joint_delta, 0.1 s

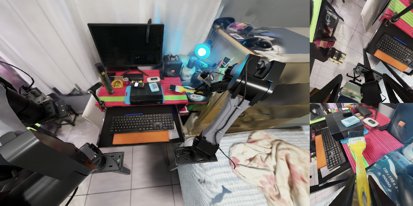R joints -37 120 87 -69 -49 -102, 361 -333 96, 34 69 -63, 87 -48 -5, 32. L joints 47 61 67 -86 4 18, 119 351 207, 15 8 -99, 50 -87 0, 92. Camera -85 2 570, 60 -8 -79, -9 -100 4

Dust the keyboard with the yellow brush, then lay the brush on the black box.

R513351465405536519468
